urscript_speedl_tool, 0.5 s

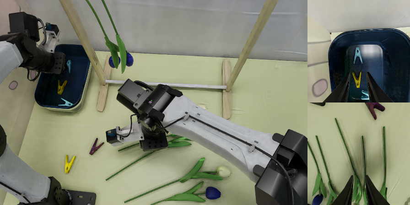R -59 646 137, -23 96 -14, -20 9 98, 28. L -361 647 396, -1 94 34, 99 7 -15, 38. Camera 715, -6 93 37, 100 6 0

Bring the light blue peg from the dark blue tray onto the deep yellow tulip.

speedl(in_tool([0.000, 0.000, -0.001, 0.00, 0.00, 0.00]), a=5) # right
rq_move(177) # right
speedl(in_tool([0.000, 0.000, -0.001, 0.00, 0.00, 0.00]), a=5) # left
rq_move(149) # left
